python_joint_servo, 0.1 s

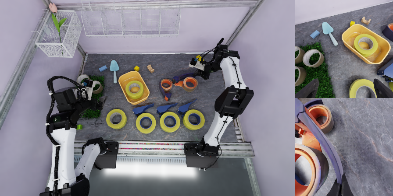R joints -9 126 118 -75 -31 -80, 459 -284 133, 17 50 -85, 95 -31 1, 3. L joints 12 50 54 -48 23 21, 265 288 233, 71 -26 -65, -33 -94 1, 91. Camera 0 0 851, 38 3 -93, 2 -100 -3
right.servo_j([-0.150, 2.207, 2.054, -1.317, -0.539, -1.389])
right.gripper.move(0.003)
left.servo_j([0.209, 0.881, 0.936, -0.839, 0.408, 0.371])
left.gripper.move(0.091)

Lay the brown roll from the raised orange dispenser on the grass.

right.servo_j([-0.088, 2.075, 1.962, -1.251, -0.526, -1.266])
right.gripper.move(0.000)
left.servo_j([0.074, 0.842, 0.874, -0.772, 0.360, 0.294])
left.gripper.move(0.092)
